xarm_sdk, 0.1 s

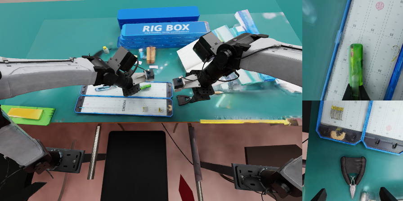R 296 -123 69, -10 31 -94, 97 26 -1, 73. L 334 101 22, 25 -35 -90, -94 -31 -14, 10. Camera 55 1 551, 38 6 -92, 8 -100 -3
right.set_servo_cartesian([296.5, -123.3, 69.2, -179.2, -19.2, 104.7])
right.set_gripper_position(656)
left.set_servo_cartesian([334.1, 101.4, 21.5, -171.2, -23.8, -75.3])
left.set_gripper_position(93)

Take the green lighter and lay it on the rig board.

right.set_servo_cartesian([296.3, -123.1, 69.3, -179.1, -19.3, 104.7])
right.set_gripper_position(665)
left.set_servo_cartesian([330.6, 101.8, 20.3, -171.2, -23.8, -76.4])
left.set_gripper_position(231)
